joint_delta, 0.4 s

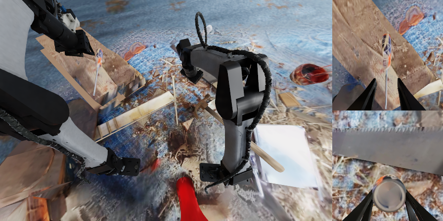R joints 21 132 103 -48 22 59, 481 -111 17, 32 -27 -91, -65 -76 0, 60. L joints 19 112 117 -73 2 6, 427 365 217, 37 8 -93, 20 -98 0, 44. Camera 56 1 554, 37 5 -93, 6 -100 -3

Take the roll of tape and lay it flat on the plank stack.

R514420479466497467459 L497461446478603539501
